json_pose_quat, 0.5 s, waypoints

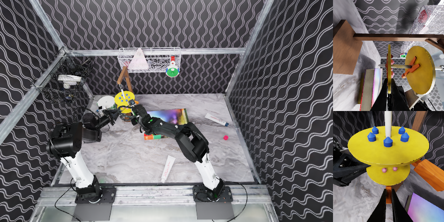R 429 141 161, 71 56 -43, 61 -79 -1, 12. L 451 237 158, 72 -69 -1, 2 1 100, 5. Camera -126 -70 867, 63 0 -78, -1 -100 -1
{"right": {"position": [0.429, 0.141, 0.161], "rotation": [0.176, -0.801, -0.271, -0.504], "gripper": 0.012}, "left": {"position": [0.451, 0.237, 0.158], "rotation": [0.650, 0.650, 0.285, 0.271], "gripper": 0.005}}

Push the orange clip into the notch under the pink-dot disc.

{"right": {"position": [0.421, 0.134, 0.159], "rotation": [0.168, -0.806, -0.275, -0.496], "gripper": 0.034}, "left": {"position": [0.450, 0.236, 0.158], "rotation": [0.653, 0.650, 0.277, 0.271], "gripper": 0.028}}
